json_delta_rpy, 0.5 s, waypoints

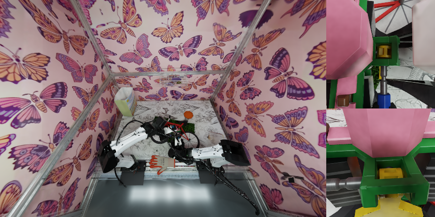R 187 -40 118, 92 15 -37, 16 -99 0, 56. L 186 17 177, 11 -57 -81, -98 -20 1, 10. Camera -116 49 883, 64 1 -77, 0 -100 -2

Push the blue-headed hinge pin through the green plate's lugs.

{"right": {"position": {"x": 0.0, "y": -0.1, "z": 0.1}, "rotation": {"roll": -0.1, "pitch": 0.0, "yaw": 0.1}, "grip": 0.16}, "left": {"position": {"x": 1.6, "y": -7.4, "z": 1.6}, "rotation": {"roll": 0.0, "pitch": -0.1, "yaw": -0.1}, "grip": 0.00}}
